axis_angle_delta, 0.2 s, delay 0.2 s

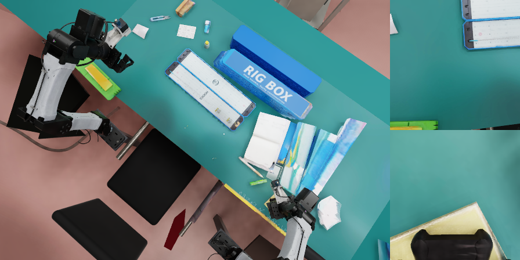R 291 -407 17, 2 0 -100, 86 -50 2, 74. L 274 437 304, 48 -3 -88, -4 -100 1, 95. Camera 160 -37 1091, 11 11 -99, 68 -73 -1

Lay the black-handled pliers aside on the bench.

right position: -0.9 0.0 -0.2; rotation: 0.02 1.00 0.03 2.2; gripper: 6.6
